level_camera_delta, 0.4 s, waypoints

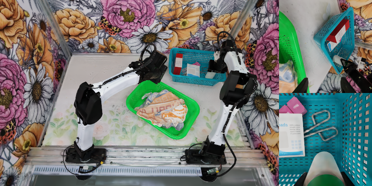R 462 781 676, 6 94 35, 99 0 -17, 48. L 119 666 568, 46 68 58, 42 -74 53, 47. Camera 888, 0 84 55, 100 0 0

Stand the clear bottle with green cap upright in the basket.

R498532503500499499520 L500500500500500500501
